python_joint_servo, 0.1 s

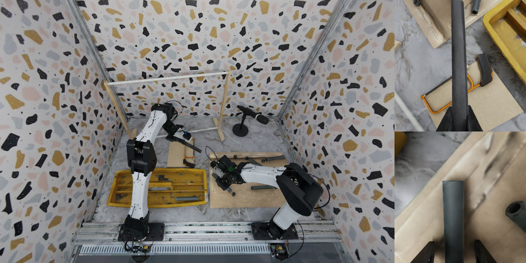R joints 42 97 47 -24 -1 1, 237 -88 16, 21 19 -96, 67 -74 0, 43. L joints -13 133 129 -88 32 114, 411 126 157, -13 -52 -84, -83 53 -20, 14. Camera -125 66 894, 64 -2 -77, -1 -100 1
right.servo_j([0.732, 1.685, 0.821, -0.426, -0.018, 0.015])
right.gripper.move(0.043)
left.servo_j([-0.224, 2.323, 2.255, -1.538, 0.566, 1.996])
left.gripper.move(0.014)

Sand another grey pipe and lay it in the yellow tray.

right.servo_j([0.730, 1.707, 0.828, -0.414, -0.025, 0.008])
right.gripper.move(0.000)
left.gripper.move(0.000)
